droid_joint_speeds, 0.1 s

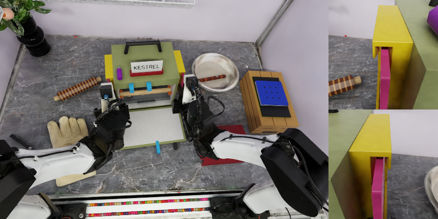R joints 36 95 33 51 27 5, 393 -113 145, 97 14 -18, 14 -99 0, 14. L joints -45 92 32 46 -51 -12, 359 129 146, 98 13 -18, 13 -99 1, 14. Camera 12 22 734, 44 -10 -89, -5 -99 9

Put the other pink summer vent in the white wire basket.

[0.01, 0.07, -0.05, 0.21, 0.02, -0.05, 0.93, 0.03, 0.00, 0.01, 0.03, 0.10, 0.04, 0.93]
